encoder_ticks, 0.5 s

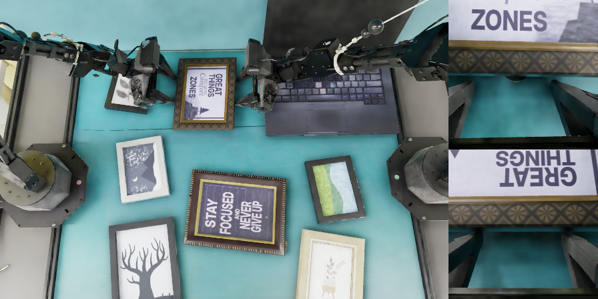R joints -37 29 22 95 25 -121, 248 -9 20, 4 73 -68, 100 -6 0, 65. L joints 61 20 41 -84 40 137, 262 169 14, -4 -71 -70, -100 5 1, 64. Camera -161 32 830, 29 0 -96, -2 -100 0
1622,2373,2301,3134,2336,669,65,2746,2275,2511,1095,2507,3607,64

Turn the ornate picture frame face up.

1611,2363,2325,3130,2349,666,65,2750,2274,2515,1096,2510,3610,65
